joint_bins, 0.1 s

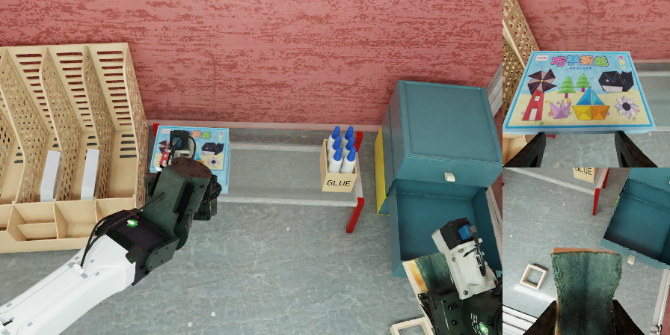R joints -7 59 79 -78 -15 -21, 222 -288 283, 53 18 -83, 32 -95 0, 47. L joints -35 98 80 -18 -28 -19, 447 91 223, 84 -2 -54, -2 -100 0, 69. Camera -22 -14 925, 58 -1 -82, 2 -100 2

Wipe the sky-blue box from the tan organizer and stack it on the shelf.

128 128 128 128 128 128 114 129 131 131 128 129 129 191
